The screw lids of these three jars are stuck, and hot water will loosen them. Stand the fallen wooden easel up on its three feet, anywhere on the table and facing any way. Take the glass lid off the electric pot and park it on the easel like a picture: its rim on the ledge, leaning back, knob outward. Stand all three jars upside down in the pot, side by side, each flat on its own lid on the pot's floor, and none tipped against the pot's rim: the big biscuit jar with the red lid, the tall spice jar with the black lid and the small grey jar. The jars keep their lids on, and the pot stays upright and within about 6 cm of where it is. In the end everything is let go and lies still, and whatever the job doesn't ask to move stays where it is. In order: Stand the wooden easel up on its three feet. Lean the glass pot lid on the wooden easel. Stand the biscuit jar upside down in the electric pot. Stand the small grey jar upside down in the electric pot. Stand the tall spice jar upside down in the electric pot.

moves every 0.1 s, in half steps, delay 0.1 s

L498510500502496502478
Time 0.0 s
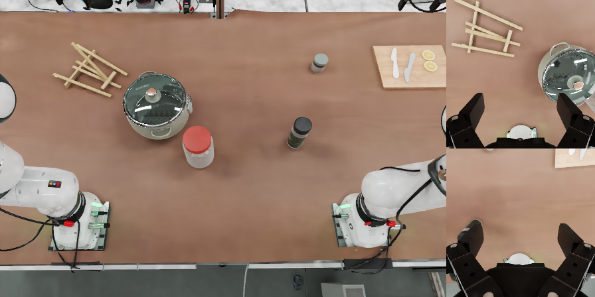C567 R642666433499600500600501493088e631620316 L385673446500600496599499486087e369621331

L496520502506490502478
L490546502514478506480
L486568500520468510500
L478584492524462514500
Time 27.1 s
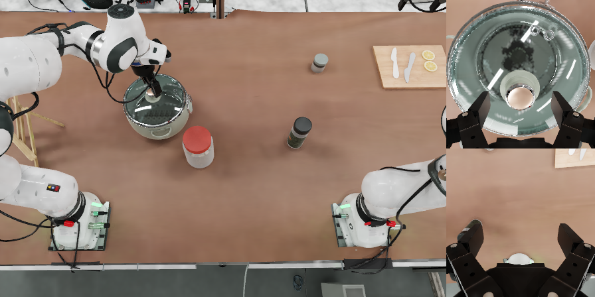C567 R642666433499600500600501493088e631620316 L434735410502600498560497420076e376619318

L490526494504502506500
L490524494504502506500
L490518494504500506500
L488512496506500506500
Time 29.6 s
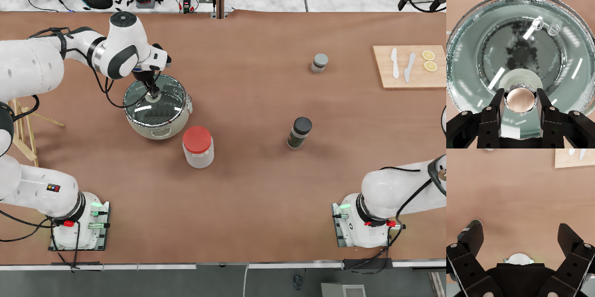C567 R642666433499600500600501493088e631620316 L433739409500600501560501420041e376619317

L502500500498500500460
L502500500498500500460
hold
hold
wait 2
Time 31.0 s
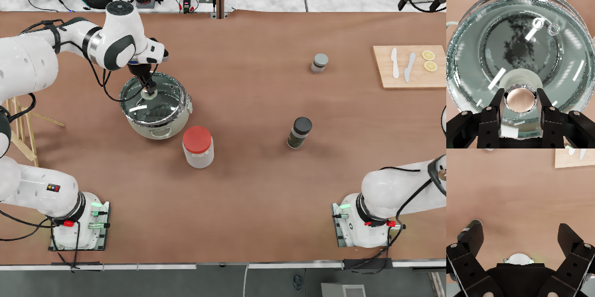C567 R642666433499600500600501493088e631620316 L430731408498600496564498423041e375618314

L432354454492474478490
L426354450492474476490
L424358450494472474490
L426362452494472474490
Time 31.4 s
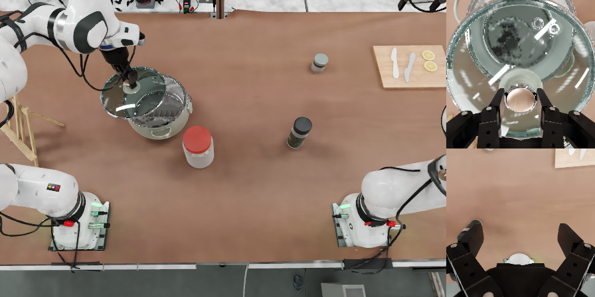C567 R642666433499600500600501493088e631620316 L416709401507599488576488436041e370618298

L422370452494470472490
L420376454494466472490
L416382456496464470490
L414384456496460470490
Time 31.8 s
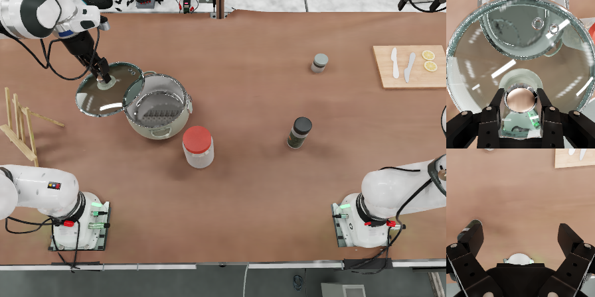C567 R642666433499600500600501493088e631620316 L401692393518597484584476451041e367620286

L414392458498458468490
L412396458498456468490
L420414466500458470490
L428430472502460472490
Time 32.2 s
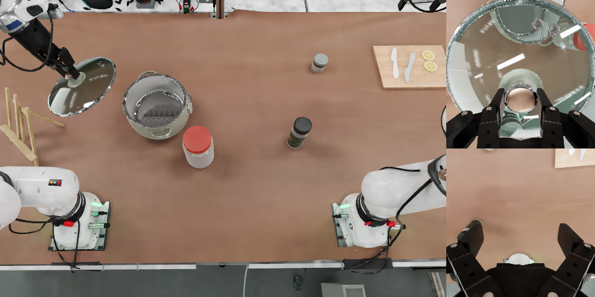C567 R642666433499600500600501493088e631620316 L386681386531594484588466468041e366623279

L442442480504464474490
L444452482504464474490
L442454484504464474490
L444458484506466476490
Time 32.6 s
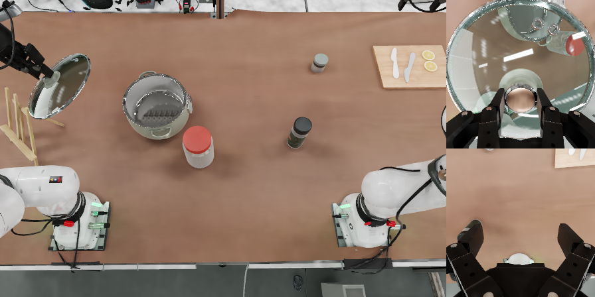C567 R642666433499600500600501493088e631620316 L372675381542590489589457485041e366625273

L440466486508466474490
L438472488508464474490
L444478490510466476490
L442488492510464476490
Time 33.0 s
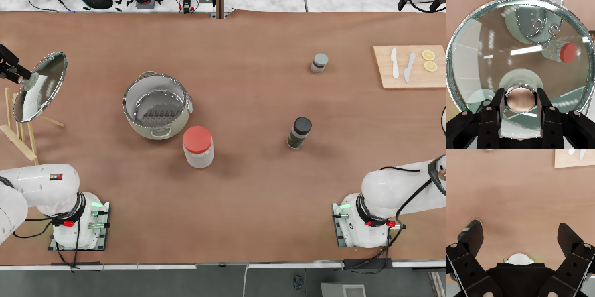C567 R642666433499600500600501493088e631620316 L359672378551586496586449500041e366626271

L442496492512462476490
L446498494512464476490
L446508496514464476490
L444516502516464476490
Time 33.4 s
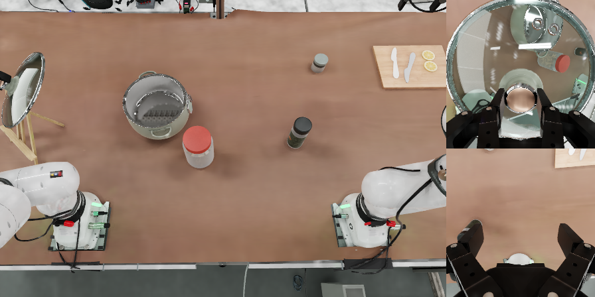C567 R642666433499600500600501493088e631620316 L347674374558581505580441514041e367627270

L444520506516464478490
L442528512518464480490
L440534516520466480490
L436540518520466482490
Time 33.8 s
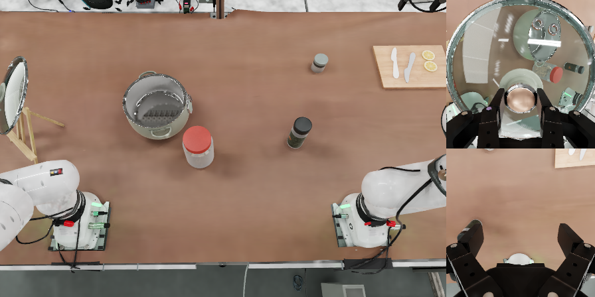C567 R642666433499600500600501493088e631620316 L335680371564575518570434527041e367627268

L454528522518476486490
L452532524518476486490
L446536528518474486490
L434546528518472486490
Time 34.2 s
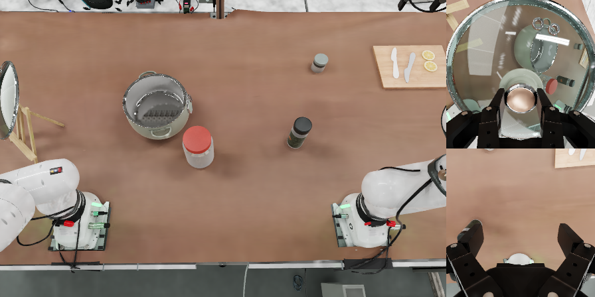C567 R642666433499600500600501493088e631620316 L328686370566570527563429532041e367628268

L446536526518476490490
L446542526518478490490
L444546528518476490490
L438556530518474490490
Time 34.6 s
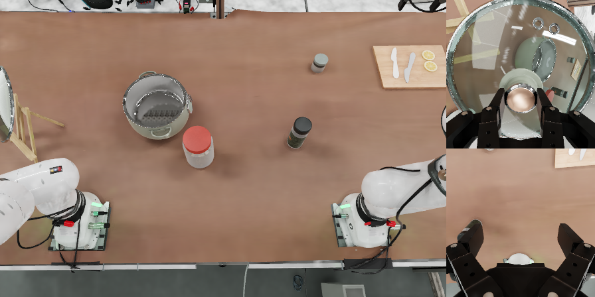C567 R642666433499600500600501493088e631620316 L320694369566566536555425536041e366626270

L450544528516478492490
L448548526516478494490
L444550526518476494490
L436558526518474494490
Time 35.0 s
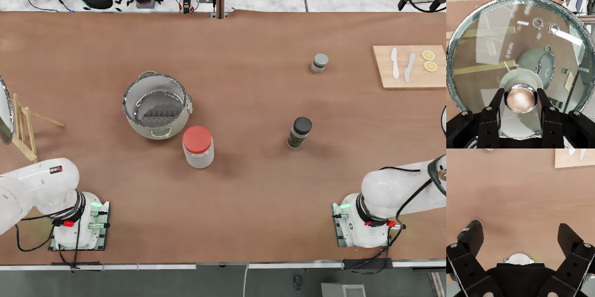C567 R642666433499600500600501493088e631620316 L312703370564561546547421539041e362624275

L448546524516478494490
L450552526516480494490
L452554532516480496490
L452556534516480496490
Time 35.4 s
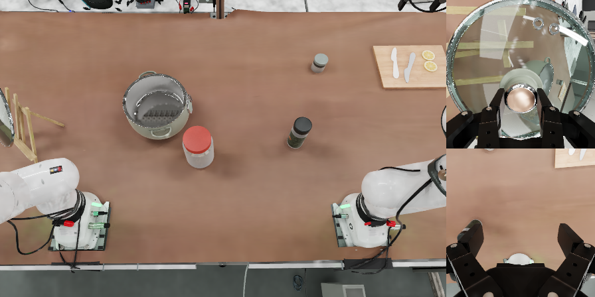C567 R642666433499600500600501493088e631620316 L306711370563557553541418540041e359623280

L460546532512484498490
L474540532510486500490
L482532534510490502490
L488526536510490502490
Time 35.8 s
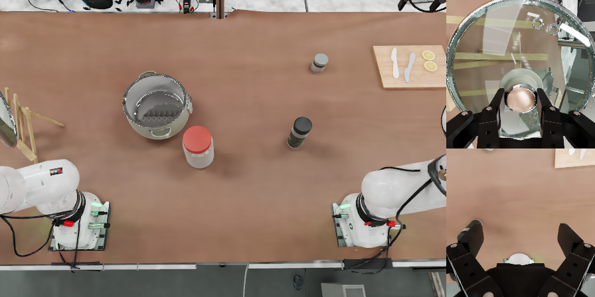C567 R642666433499600500600501493088e631620316 L302719371561554558536416541041e354621287

L492522534510492502490
L492520532510492502490
L490514528510492502490
L492514528510492504490
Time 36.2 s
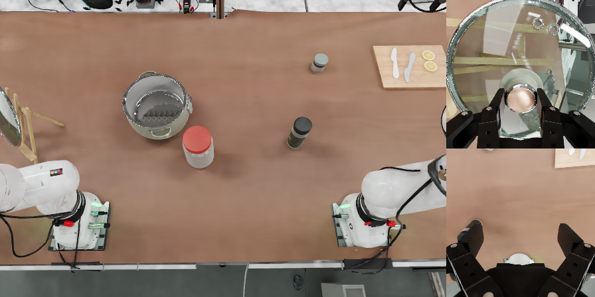C567 R642666433499600500600501493088e631620316 L303723374561554558535416541041e353620290

L492512526510492504490
L496512528510492504490
L496510528510492502490
L494506526510492504490
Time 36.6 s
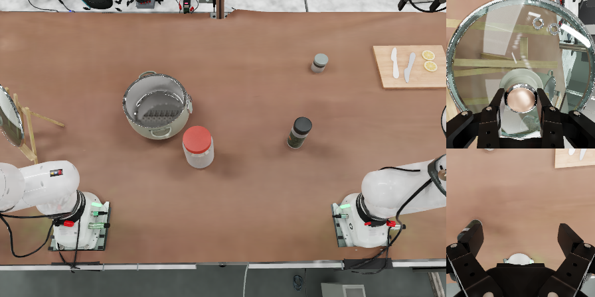C567 R642666433499600500600501493088e631620316 L303725375560554559535416541041e352620292

L492502522510494504490
L490500520510494504490
L488498520510494504490
L488498520510494504490
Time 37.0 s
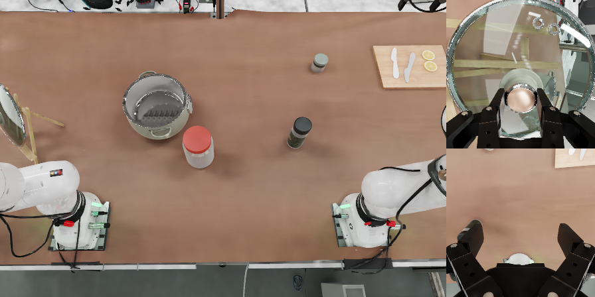C567 R642666433499600500600501493088e631620316 L304725375560554559535416541041e352620292

L492500516508494502490
L496502510504496502490
L498500504
hold
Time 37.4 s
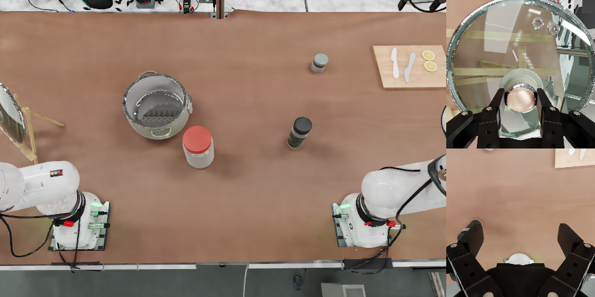C567 R642666433499600500600501493088e631620316 L302725377558553562535415539041e352620292

hold
hold
hold
hold
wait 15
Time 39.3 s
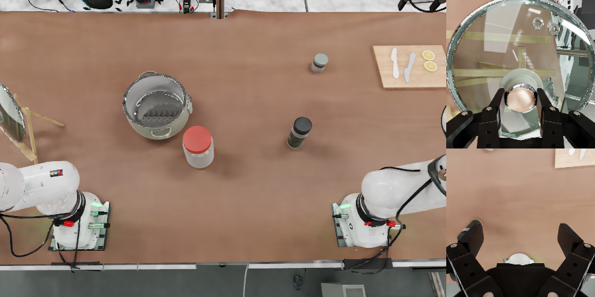C567 R642666433499600500600501493088e631620316 L302725378558552563536415538041e352620292

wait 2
L504508502
L506512504
L512522510
L516530514
L520538518
L522542520
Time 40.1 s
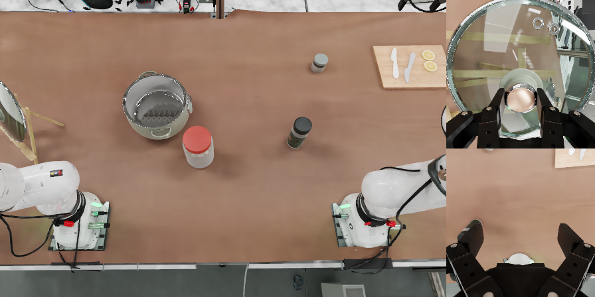C567 R642666433499600500600501493088e631620316 L304726379557552563535415539041e352620292

L520542518
L514540514
L506538506
L500538500
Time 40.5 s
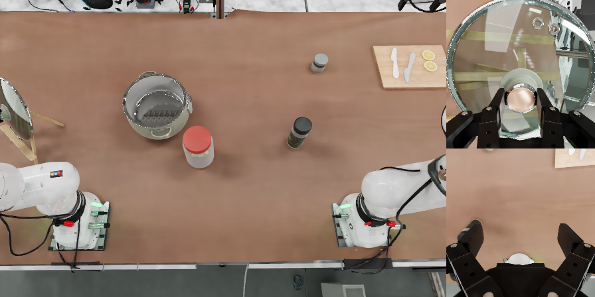C567 R642666433499600500600501493088e631620316 L306728381557551564535414538041e352620292

L496540496
L492542494
L492544492
L490542490
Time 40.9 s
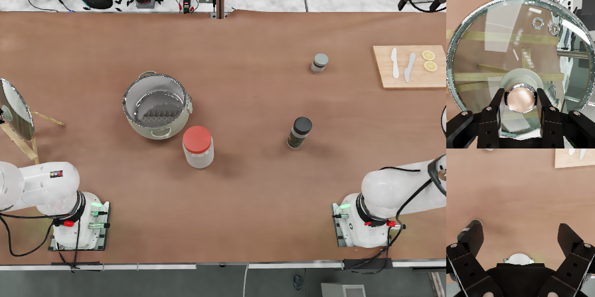C567 R642666433499600500600501493088e631620316 L306731381557552564535414538041e351620295

L492540488
L494534492
L496526494
L496522496
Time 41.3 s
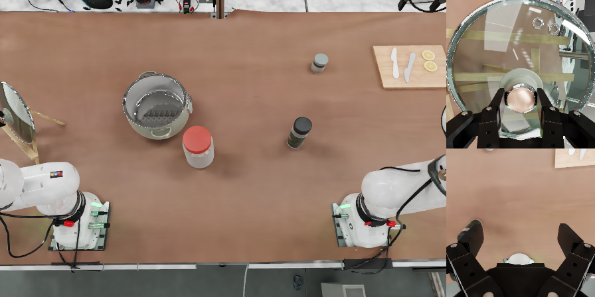C567 R642666433499600500600501493088e631620316 L305733380556552564535415539041e350620298

L496518496
L496516496
L496516496
L496516496
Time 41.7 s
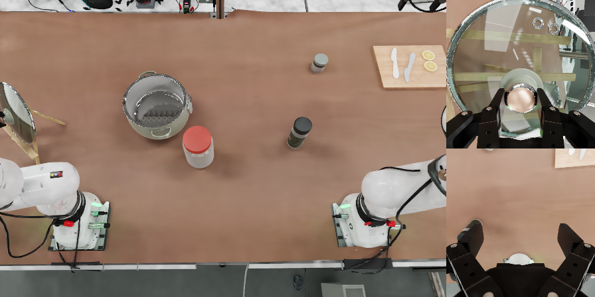C567 R642666433499600500600501493088e631620316 L305734380557552564535414538041e350619299

L496516496
L496512498
L498508498
L498506496
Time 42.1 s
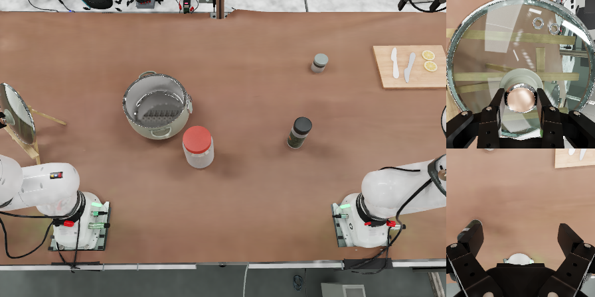C567 R642666433499600500600501493088e631620316 L305735380558552563535414538041e349619303

L500506496
L500506496
L500506496
L500506496
L500506496
L500506496
L500506496
L500506496
L500506496
L500506496
L500506496
L500506496500500500529
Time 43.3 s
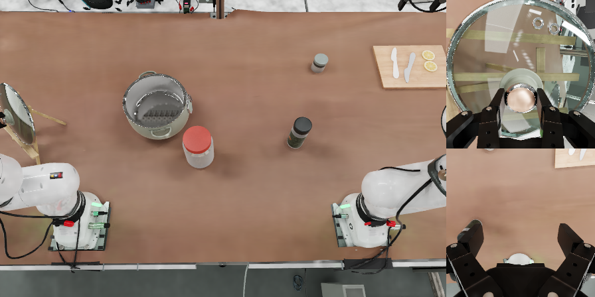C567 R642666433499600500600501493088e631620316 L305735380558552563535415538041e348619304

L500506496500500500529
L500506496500500500529
L504504498500500500520
L506500502500502498507
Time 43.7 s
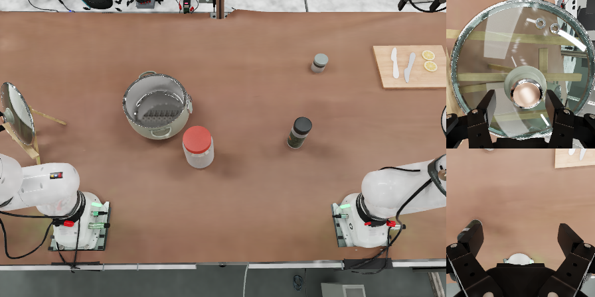C567 R642666433499600500600501493088e631620316 L304736379557552563536415539066e348619304

L506498502
L504496504
L504496504
L504496504
L504496504
L502496504
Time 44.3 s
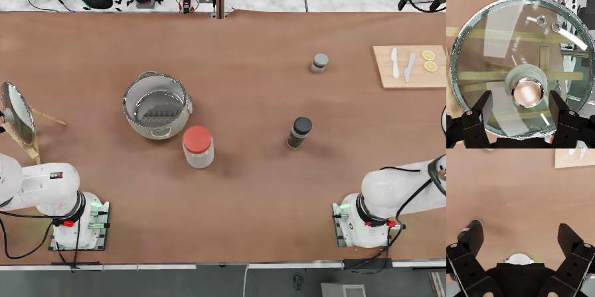C567 R642666433499600500600501493088e631620316 L305736379558552563535415538070e348619304

L500498504
R484500502 L494494498
R468498504502502500500 L488490492
R440496506504504498500 L478482484
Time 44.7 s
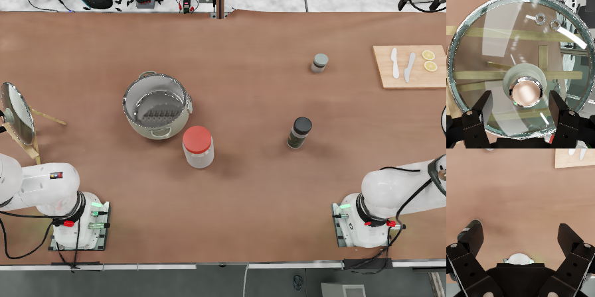C567 R641666433499600500600501493088e631620316 L305736379558552563535414538070e348619304

R416494510506506498500 L472476474
R406494510508508498500 L468474466
R404494510510508496500 L466468456
R406492508510508496500 L468464450
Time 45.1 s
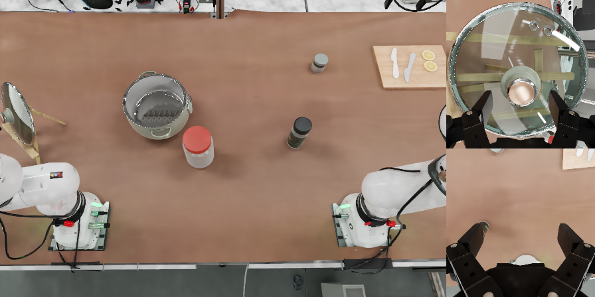C567 R628666435500600502600500491088e630620316 L301732378558551564535414537070e348619303

R406492506510508496500 L468460446
R434494502508508496500 L476466454
R436494502508508496500 L492458466492502500518
R434494504508508494500 L506448474492506500518
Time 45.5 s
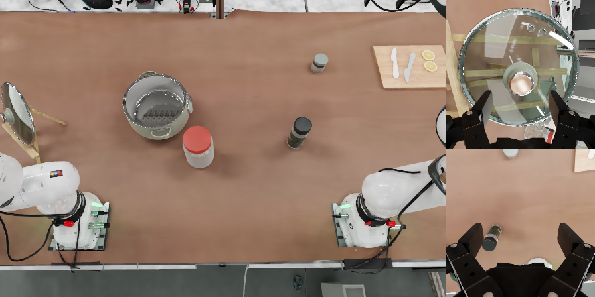C567 R614665436500600505599500488088e628620316 L297729374558552563536414537071e349619301

R422492508510508494500 L516434482492506502516
R438494506508508494500 L516436486496504502500
R434494508508508494500 L532432496496506504500
R430494512508508492500 L548430504496508506500
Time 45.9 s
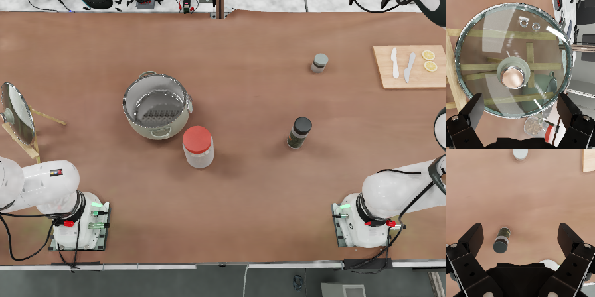C567 R604664436501600507599500486088e627620316 L299724374560553560538415538088e351620297

R420494516510508492500 L564428514492510506500
R436496516508506494500 L556442510494508506500
R430498518510508494500 L560446508494508508500
R428502518510508494500 L564448508494508508500
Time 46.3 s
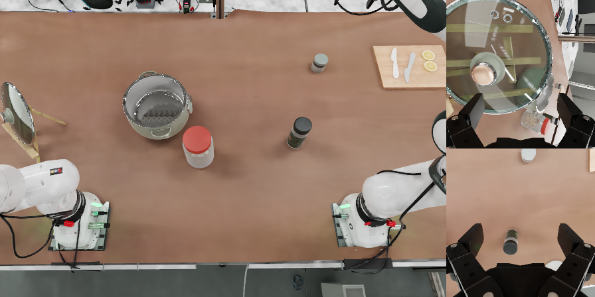C567 R593664435503599511599499483088e625620316 L306715378563555554541417537088e355620289

R416502518510510494500 L572444512492508510500
R430502516508508494500 L558454506492504510500
R428502516508508496500 L556452506492504510500
R424504518510508496500 L558450506492506512500
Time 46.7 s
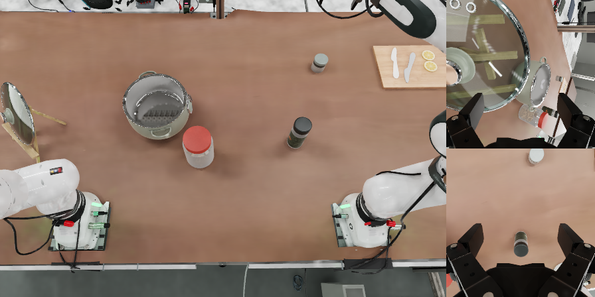C567 R582664435505599514598498480088e623621317 L315708383566558548545418536088e359621284

R414504516512510496500 L564446510492508512500
R428504516510508496500 L552456502492506512500
R424504514510508496500 L554456502492506510500
R420504514510508496500 L560452504490508510500
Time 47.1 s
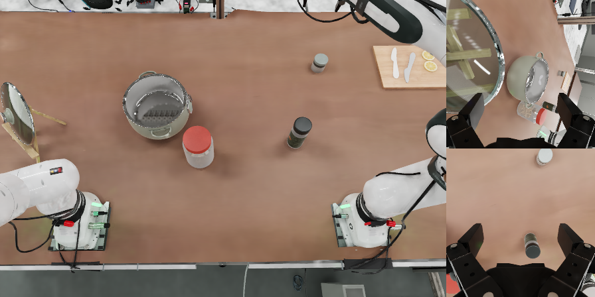C567 R570665434506598518597498476088e621621318 L323702388567561543550420535088e362622281

R410504514512508496500 L568446510490510512500
R426504516510506496500 L552454504490506512500
R422506512510508496500 L552452506490508512500
R420508510510508496500 L554448506490508512500
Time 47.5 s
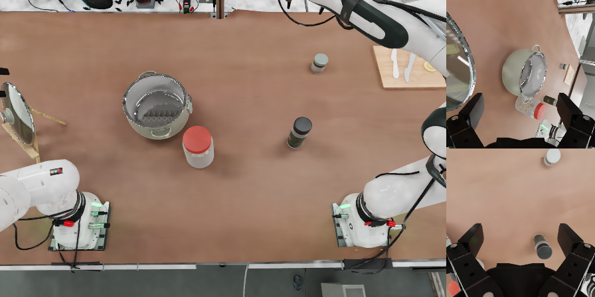C567 R558666433508597522596498473088e618622321 L334696392568564536554423534088e364623279

R408508508512510496500 L562444510490512514500
R424508510510508498500 L546454506492508512500
R422510504510508498500 L550454506490508512500
R420514502512508498500 L554454506490508512500
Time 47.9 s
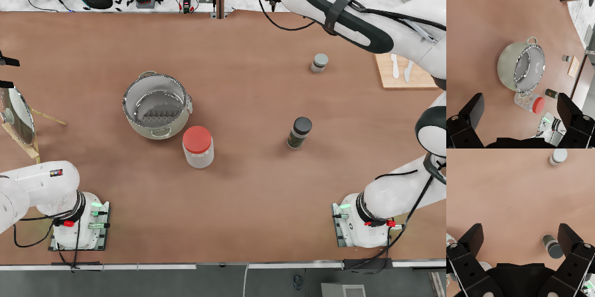C567 R548667432510596525595497470088e616623324 L343691395569567530559425532088e364623279

R410516496514508498500 L566450510488512514500
R426514498512506498500 L550456506492508514500
R422516496512508498500 L550454510492508514500
R420516496512508500500 L552454510492508512500
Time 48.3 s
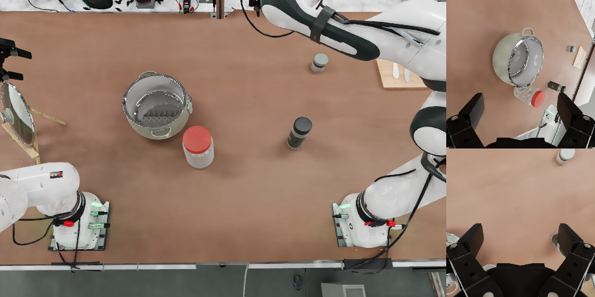C567 R537670429512595529594498467088e613624326 L353686399568570521564429530088e364622280

R408518494514510500500 L560450514490510512500
R424514498512506500500 L546460512490508512500
R420518494512506500500 L548460516490508512500
R418520490512508500500 L550462520488510512500
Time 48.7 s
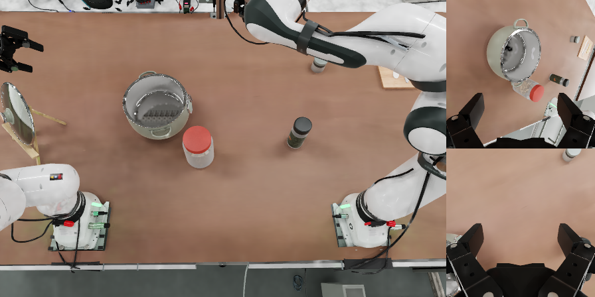C567 R527672426514593533593499464088e609625328 L364681401567573514569432526088e364622281

R410524486514510500500 L558460526488512514500
R426520490510508500500 L542468524490508512500
R428524482510506498500 L546472526488510512500
R430526478510508498500 L552476524488510512500
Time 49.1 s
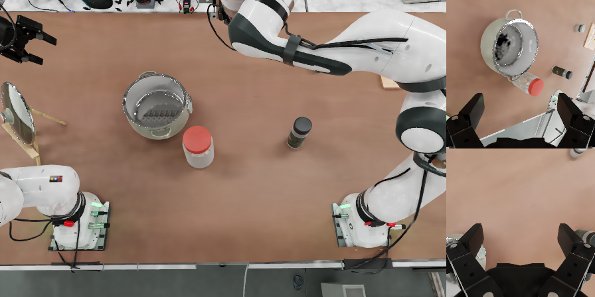C567 R515676422515591538592502460088e604627330 L375677404565576505574436522088e363620286

R424530468512510498500 L564474524486514514500
R438524474510508498500 L548476522490508512500
R438528470510508498500 L552478522488510512500
R436528468512510498500 L556480520488512514500
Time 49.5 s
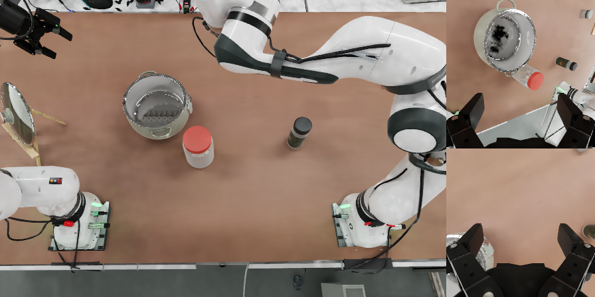C567 R506681417516589542591504458088e600629331 L386675406562579495578440518088e363619292

R430532462514510498500 L568480522488514514500
R442526470510508496500 L552482520490510514500
R440530466510508496500 L554484522490512514500
R440532464512510498500 L556486520488512516500
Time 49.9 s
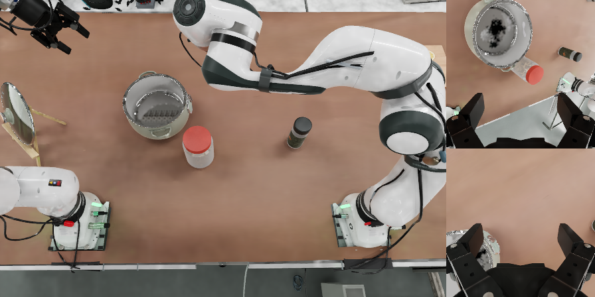C567 R497685411518587546589505455088e595632331 L398674408558580485582443512088e364618299

R432538458514510498500 L564484522488514518500
R446530466510508498500 L546486520490510516500
R448534460510508498500 L546494518490512516500
R450536458510508500500 L548502516490514518500
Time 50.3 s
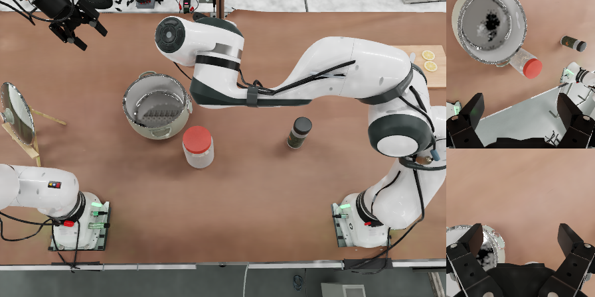C567 R490690404520584550588507452088e589635331 L410673409553581475584446507088e365617308

R446540450514510500500 L558508514490516520500
R456532460512508498500 L540506514494510520500
R456536454512508498500 L542512512494512522500
R454538452512508498500 L542516510492514522500
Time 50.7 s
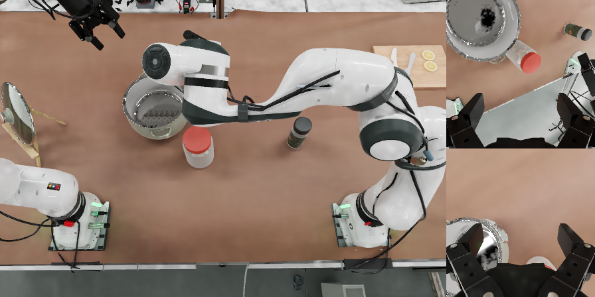C567 R483696396521582553586510450088e585637330 L421676409548581466586449501088e368618316

R450544446514508498500 L552520508492518522500
R458534458512506498500 L538514512494512520500
R456538454512508498500 L540518512494512522500
R456540454512508500500 L542522512494514522500
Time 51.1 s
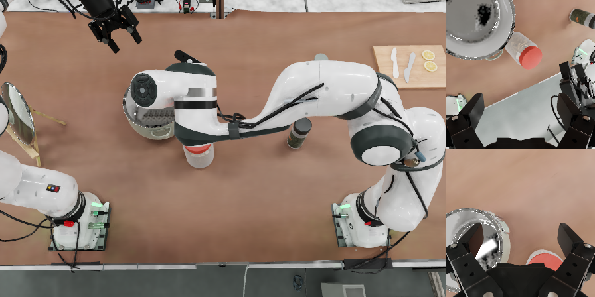C567 R478702388523580556585512448088e579641329 L432680408541581457588452494088e371619324

R452544446514508500500 L550526510494518524500
R460534458512506500500 L536518512498512522500
R464538454514508498500 L536526512498512522500
R466540450514508500500 L536532508498512520500
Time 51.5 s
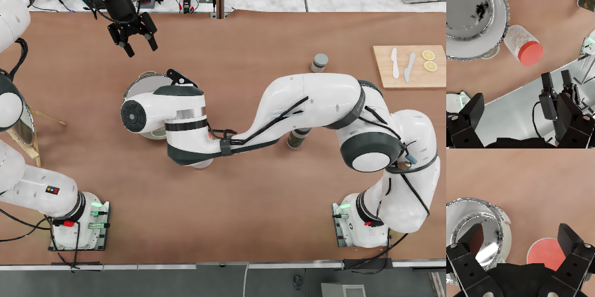C567 R473708380524577559583515447088e574645326 L442685407532580450589456487088e375622333

R464546442514508500500 L540538504496516522500
R470538454512506500500 L528530508498510520500
R472538450512506500500 L530534508500512520500
R472540448514506500500 L532540506500512520500
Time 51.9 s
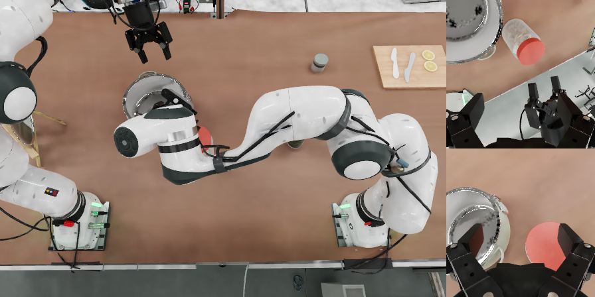C567 R469714372525575561582517445088e570648324 L449691404525579444589458481088e379625339

R470546438516508500500 L538546502500514520500
R474538450514506500500 L528534506500510518500
R474542446514506500500 L532538506500512520500
R472544446514506500500 L532540506500514520500
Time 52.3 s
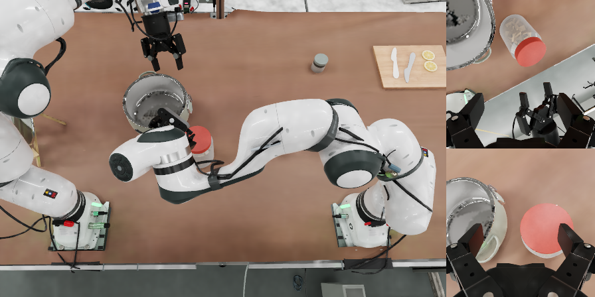C567 R466722362526572564580520444088e565653319 L458700401516577438588461474088e385629346

R470548438514506500500 L540546506500516520500
R474538452512506500500 L530534510502510518500
R474542454512506500500 L532540510504510518500
R476546458512506500500 L530546508504512518500
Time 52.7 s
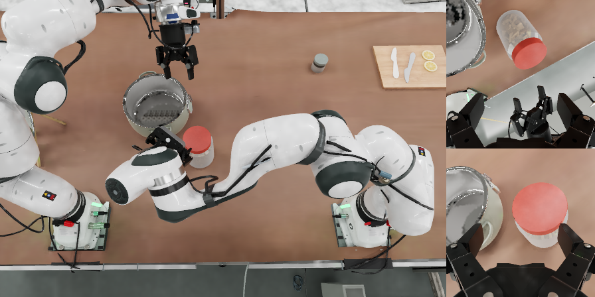C567 R463728353528569567579523443088e561659315 L466708398507575434587463468088e391635352

R474554454512506500500 L534552502502514518500
R478544464512504500500 L526538506504510516500
R482550474510504500500 L526544506504510516500
R486558486508502500500 L524550506506510516500
